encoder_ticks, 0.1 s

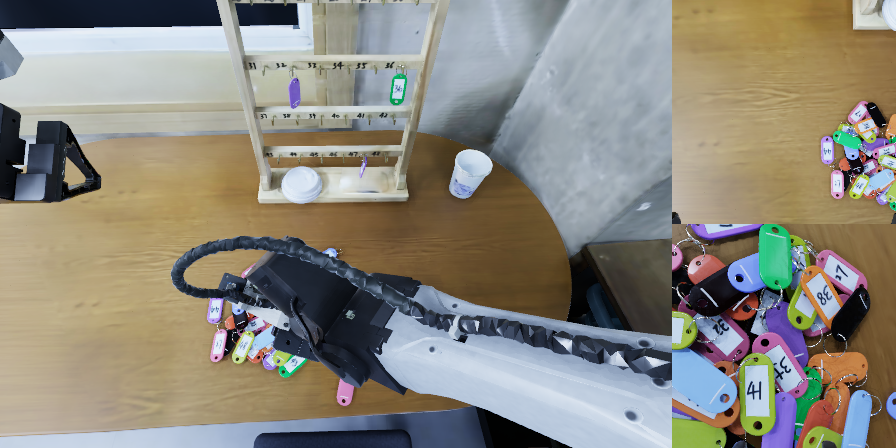R joints 53 90 48 -16 5 -23, 232 60 65, 39 37 -84, 91 -32 28, 33. L joints 13 76 98 -85 6 12, 269 273 310, 46 0 -89, 0 -100 0, 93. Camera 55 3 548, 56 -2 -83, -2 -100 1
2656,3069,2595,1865,2110,1789,33,2197,2916,3164,1081,2121,2181,93

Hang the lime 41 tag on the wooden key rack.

2697,3116,2568,1967,2222,1747,34,2197,2916,3164,1081,2121,2181,93
